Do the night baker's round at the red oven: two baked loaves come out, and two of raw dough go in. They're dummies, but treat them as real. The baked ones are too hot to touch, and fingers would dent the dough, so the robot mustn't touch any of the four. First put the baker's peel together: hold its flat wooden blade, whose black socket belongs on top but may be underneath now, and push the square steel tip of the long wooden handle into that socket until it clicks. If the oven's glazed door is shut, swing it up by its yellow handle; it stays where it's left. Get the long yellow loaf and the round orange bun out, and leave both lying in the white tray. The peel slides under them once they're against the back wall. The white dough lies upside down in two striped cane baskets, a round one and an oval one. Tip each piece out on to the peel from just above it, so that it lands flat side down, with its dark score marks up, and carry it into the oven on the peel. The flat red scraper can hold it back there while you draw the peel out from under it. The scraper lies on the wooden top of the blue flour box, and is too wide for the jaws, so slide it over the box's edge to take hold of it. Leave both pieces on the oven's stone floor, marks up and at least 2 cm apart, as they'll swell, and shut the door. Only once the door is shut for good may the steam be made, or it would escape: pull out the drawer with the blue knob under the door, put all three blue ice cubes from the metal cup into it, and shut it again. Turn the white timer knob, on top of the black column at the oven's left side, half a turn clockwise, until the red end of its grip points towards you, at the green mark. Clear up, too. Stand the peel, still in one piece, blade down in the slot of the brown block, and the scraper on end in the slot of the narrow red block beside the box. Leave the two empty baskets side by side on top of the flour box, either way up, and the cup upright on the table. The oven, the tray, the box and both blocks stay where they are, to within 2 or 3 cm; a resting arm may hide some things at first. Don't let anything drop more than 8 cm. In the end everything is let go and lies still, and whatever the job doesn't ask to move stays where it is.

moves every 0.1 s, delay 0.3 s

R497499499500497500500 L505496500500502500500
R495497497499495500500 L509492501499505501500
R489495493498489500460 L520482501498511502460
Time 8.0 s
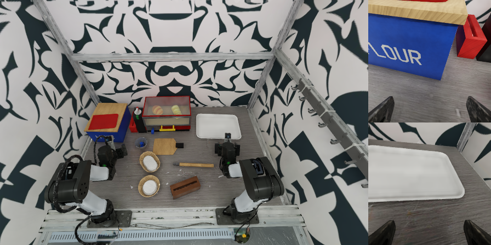C551 R571708381521543588597483485092 L400709375480543588597498523093

R484490491499484500460 L530471504499516503460
R487490494500487500468 L528474506500515503471
R483492493499484500489 L531477506498517503492
R480494491497481500494 L534483502495519504500
R482494490497482500500 L533483502496518503500
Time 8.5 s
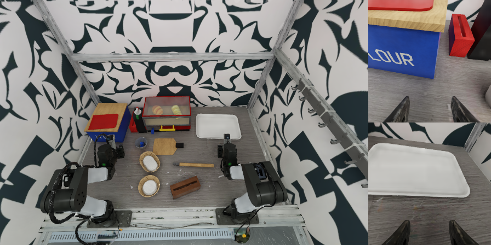C551 R568707379512544589599484494050 L405705375486544589599499516052

R479493489497480500500 L538477503498521503500
R476496487496477499500 L540479503497523504500
R480499488496481499500 L535483502497520503500
R477498487497479500500 L538481502497521504500
R475499486496477500500 L541481501497523504500
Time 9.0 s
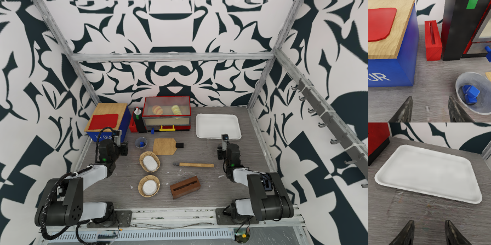C551 R562704376494546589598485514042 L416698376503548588600502495047

R480498488497481500500 L534483501498519503500
R477497488498479500500 L537483501499521503500
R474495487498476500500 L540487499497523504500
R479493491499481501500 L534489500498520503500
R477490491500479501500 L537491501498521503500
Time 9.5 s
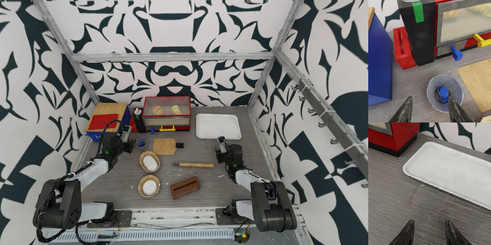C551 R555705372474551582592486537042 L429693378522552583596505472047

R475489491500476501500 L540496499497523503500
R471490488499472501500 L549497500496527504500
R469492486499470501500 L553495501496530504500
R468496483498469502500 L552498500496530504500
R468500481496469502500 L552502498496530503500
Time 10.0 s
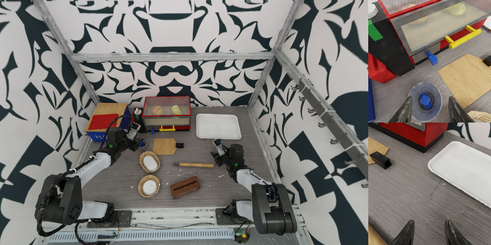C551 R548705367455554571580489559042 L442691379538556573586507450047

R469502480495469502500 L551507495495530503500
R468501479496469502500 L551510494495530503500
R476500483497477502500 L536506494497523502500
R475502481497477503500 L535507494497523502500
R475502480496476503500 L537509494497524502500
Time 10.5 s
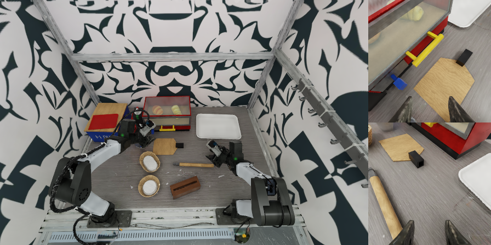C551 R538705362435556551557492582042 L461692382557563553564507424047

R478501484497479503500 L533507496498520501500
R477501482497478503500 L536512493496522501500
R476503480496477504500 L536515491495523501500
R479502482496480504500 L532511494496520500500
R482502483496482504500 L531514491496520500500
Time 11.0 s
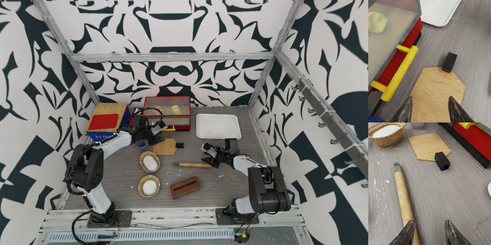C551 R531708358425558531535494594042 L474696383565567536543506410047

R485500483496485504500 L527514489496518500500
R485499485496486504500 L528512493496518500500
R487499486496488504500 L525511492496516500500
R489497488496490504500 L520510491496514500500
R491497490496492504500 L516508490496512499500
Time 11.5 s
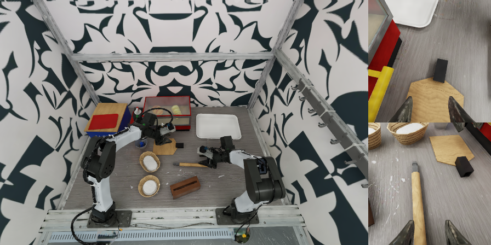C551 R525710354420558515515496599042 L484703384569570519523504403047

R492496491496494504500 L513507490496510499500
R493496491496495504500 L512506490496509498500
R493496491496495504500 L512505491496509498500
R493496492495495504500 L513504492496508498500
R494496493495496504500 L511503492496507498500
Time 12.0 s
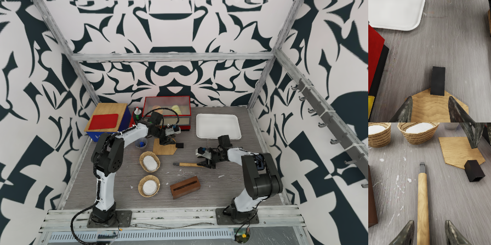C551 R524711353419558508508497600042 L490707385569572510512503401047

R494496493496497504500 L510502491496506498500
R494495492496497504500 L509502490496506498500
R494495492496497504500 L508501492496506498500
R495495492496497504500 L507501492496505498500
R495495492496497504500 L506500492496504497500
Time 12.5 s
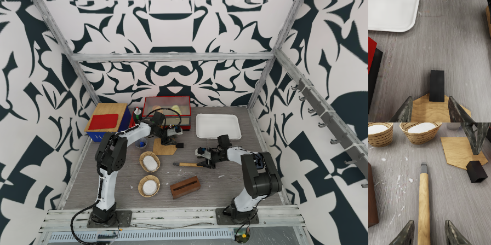C551 R523711353419558507506497600042 L492709385569572507507503400047

R495495493496497504500 L505500491496504497500
R495495493496498504500 L505500491496504497500
R495495493495498504500 L505500491496504497500
R495495493495498504500 L505500491496503498500
R495495493496498504500 L505500492496503498500
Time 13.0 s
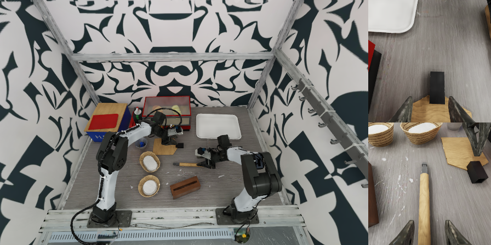C551 R523711352419558506505497600042 L493709385569573506505503400047

R495495493496498504500 L505500492496503498500
R495495493496498504500 L505500492496503498500
R495495493496498504500 L505500492496503498500
R495495493496498504500 L505500492496503498500
R495496493496498503500 L505500493496503498500
R497497495497498502500 L503500495498503498500
R498498498 L502500497
R499498500 L501500498
hold
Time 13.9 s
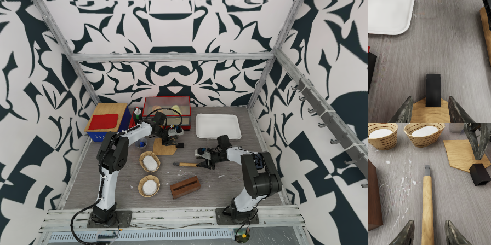C551 R522711351418557504504499600042 L494709383570572502503500400047

hold
hold
R498502500 L501503499
R497504500 L502505499
R494510500 L505511499
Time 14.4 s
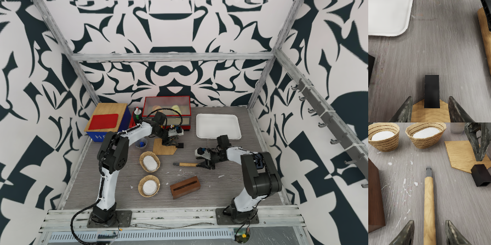C551 R522710351417556503504500600042 L494709383570571501502500400047

R492515501 L508516499
R492518501 L509519499
R493519500 L508519499
R495516501 L506517499
R496514502 L504515500
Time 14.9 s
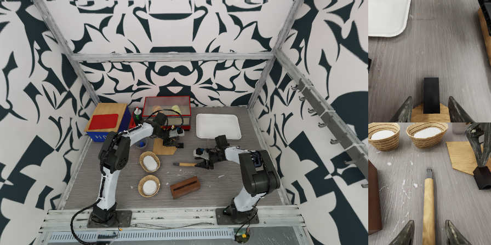C551 R520712351417556502502500600042 L496711383570571501501500400047

R497513501 L503514501
R497513500 L502514500
R498514500 L502515500
R499512500 L501512499
R501510500 L500510499
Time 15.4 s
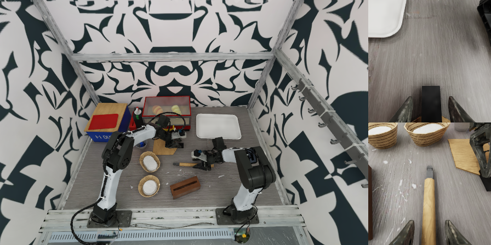C551 R517717351416555501501500600042 L499715383571570500500500400047

R501509500 L499509500
R502508499499502498500 L499508500
R502508498499502498500 L498508499
R503508498499502498500 L498508499
R503508498499502498500 L498507499
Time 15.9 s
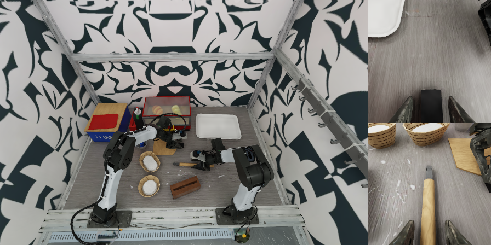C551 R516718351416554501501499600042 L500717383571570500500500400047

R503508498499502498500 L498508499
R503508498499502497500 L497508499
R503507498498502497500 L497508499
R503507498498502497500 L497508499
R503507498498502497500 L497508499
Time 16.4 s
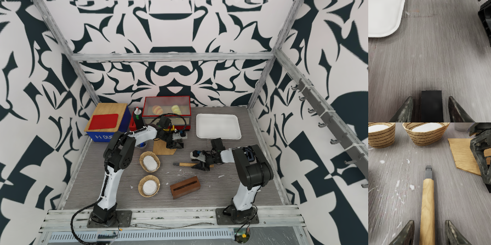C551 R515718351416554502501499600042 L500717383571570500500501400047

R503507498498502497500 L497508499
R503507498498502497500 L498507499
R503507498499502498500 L498504501
R503507498 L499502502
R502505499 L499501502
R502502502 L499501502
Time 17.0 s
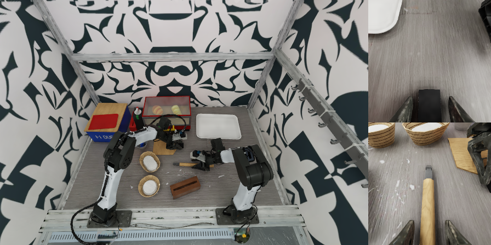C551 R515719351416554502502500600042 L500719382571570500501499400047

R501501502 L499501502
R501501502 L499501502
R501501502 L499501502
R501501502
R501501502
R501501501
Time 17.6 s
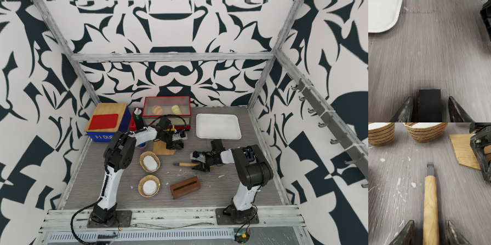C551 R516720350417555501503501600042 L500719382571570500501499400047

hold
hold
hold
hold
hold
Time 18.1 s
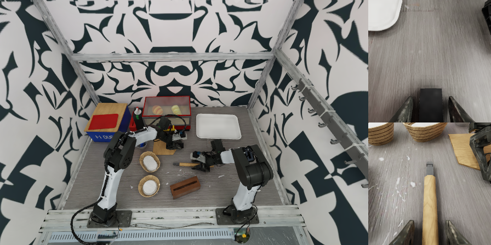C551 R516720351417555502503500600042 L500719382570571501502499400047

R501500501500500499460 L500499500500500500460
R501500501500500500460 L500499500500500500460
R500500501500500500481 L500499500500500500473
R500500500500500500482 L500499500500500500477
R500500501500500500482 L500499500500500499477
R501500501500500500482 L500499500500500500477
hold
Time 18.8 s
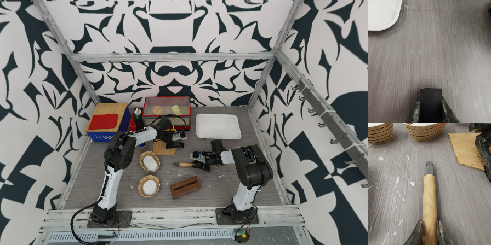C551 R516720351417556502503500600019 L500719382570571501502499400024

R500500500
R500497500 L500498500
R500494501 L500497500
R500484500 L500488500
R500474500 L500480499
R501461502501501500490 L500465499
R501450507504501500490 L500450499
R504449512508503500490 L500433499504501498490
R507453513511506500490 L499421498506501497490
R510463514512507499490 L497417495507502497490
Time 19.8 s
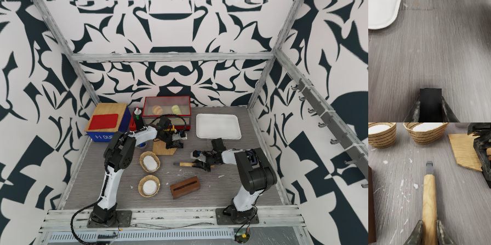C551 R517715350418557503504501600019 L499718382569572499502497400024

R512469517514509498490 L496421493507503497490
R513474518514509498490 L494431491507504498490
R512476518514509499490 L492437488507505499490
R511476518515508499490 L490438486508505499490
R510476518516508499490 L490437486509506498490
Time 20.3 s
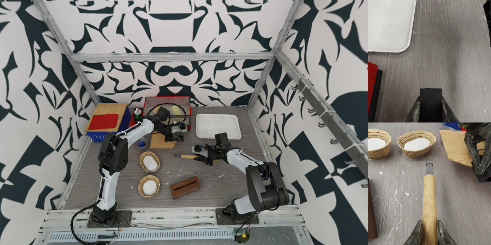C551 R519701354419557516510487599019 L499697382570571502501501400024

R509476517515507500490 L486436482513508497490
R508477517514506500490 L483437479516509496490
R506481514511504501490 L481459476518511496490
R503484511509502501490 L480483474519512496490
R502486508507501501490 L483509479516511497490
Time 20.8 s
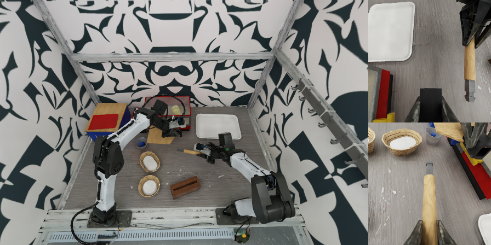C551 R522696358423556530518474595019 L497682379571571502495508400024

R501486507507501501490 L489518490515509496490
R501486507507501501490 L495513500515507495490
R501486507507501501490 L497504503515505494490
R501486507507501501490 L499489505513504493490
R500485506507501502490 L499485505512503493490
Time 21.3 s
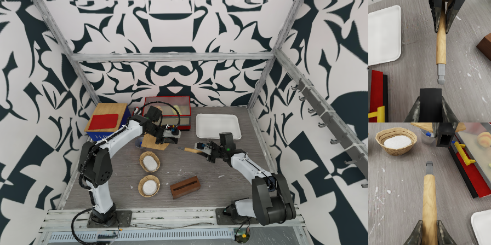C551 R523695360424556533520471594019 L491686368570571502483519403024

R500485506507500502490 L499485504511503494490
R500485506506500502490 L498489501509503495490
R500485507506500502490 L498490500508502495490
R500485507507500502490 L498489500507502495490
R500485506506500502490 L498489500507502495490
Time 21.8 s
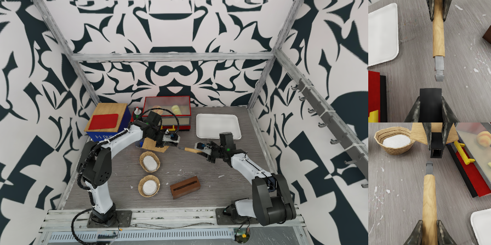C551 R523696360424556534520471594019 L491692369571570504480526405024

R500485506506500502490 L499486501507502495490
R500485506506500502490 L499485501507502495490
R500485506506500502490 L499485501506502495490
R500485506506500502490 L498484501506501495490
R500486506506500502490 L498483501505501496490
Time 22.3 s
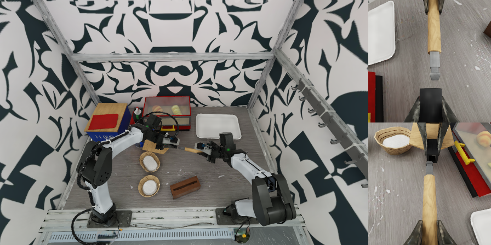C551 R523696360424556534520471594019 L491696368571570505479528406024

R499488505505500501490 L498482500505501496490
R498491504504499501490 L499480501505501496490
R498493503 L499480501505501496490
R498494503 L499481501505501496490
R498494503 L498481501505501496490
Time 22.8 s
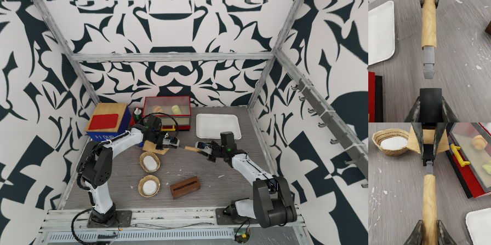C551 R524693361424554536521468592019 L491697368572570505479529407024

R498494503 L499480501505501496490
R498494503 L499480501505501496490
R498494503 L498481501505501496490
R498494503 L499480501505501496490
R499495502 L499481501505501496490
R499496502 L499481501505501496490
R499496501 L499481501505501496490
R499496501 L499480501505501496490
R499497501 L499481501505501496490
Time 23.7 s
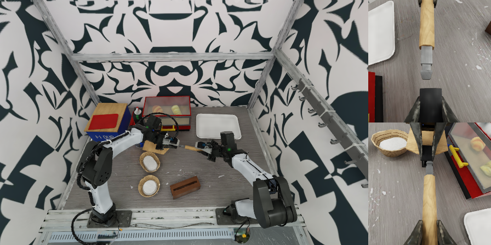C551 R524693361424554537521467592019 L491697368572570505479529407024

R499497501 L499483501504501496490
R499496501 L499486500503501496490
R499497501 L499487500503501497490
R499496501 L499488499503501497490
R499497501 L499488499503501497490
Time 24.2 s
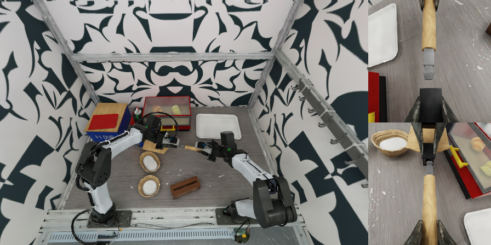C551 R524693361424554537521467592019 L491695368572569507479531407024

R499497501 L499488499503501497490
R499497501 L499487499503501497490
R499497501 L499487499503501497490
R499497501 L500488500502501497490
R499497501 L500492500501501497490
R499497500 L500493499
L500493499
L500493499
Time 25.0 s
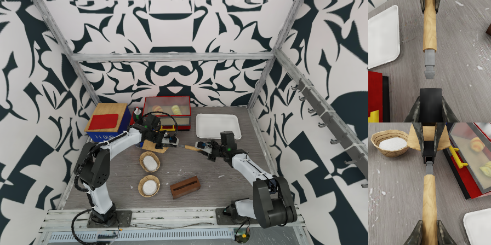C551 R524692361424553537521467592019 L490694368573568508479532408024

L501493499
L500493499
L501493499
L501493499
L501493499
L501493499
L501493499
L500494499
L500494499
L500496500
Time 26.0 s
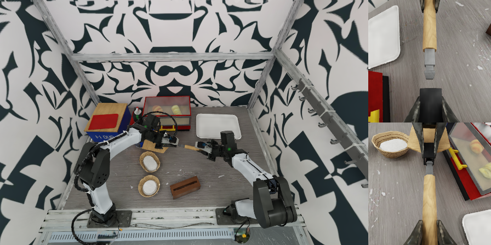C551 R523692361423553537520466592019 L490693369573568507479532408024

L501497499
hold
hold
R499502501499500500490
R498503501498500501490
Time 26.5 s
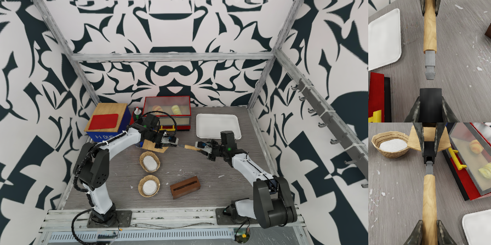C551 R523692361423553537520466592019 L490692368574567507479533408024

R498504501
R498505501
R498505501
R498505501
R498505501
R498505501
R499505501
